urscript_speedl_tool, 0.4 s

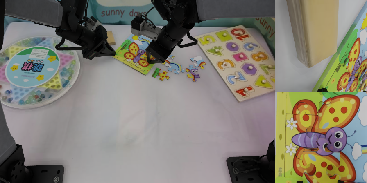R 66 499 430, -32 93 17, 51 2 86, 40. L -74 516 461, 66 73 17, 71 -68 17, 0. Camera 533, 3 86 51, 100 -3 0

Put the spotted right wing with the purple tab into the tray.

speedl(in_tool([-0.001, 0.002, 0.006, 0.00, 0.00, 0.02]), a=5) # right
rq_move(155) # right
speedl(in_tool([-0.001, 0.000, 0.000, 0.00, 0.00, 0.00]), a=5) # left
rq_move(255) # left
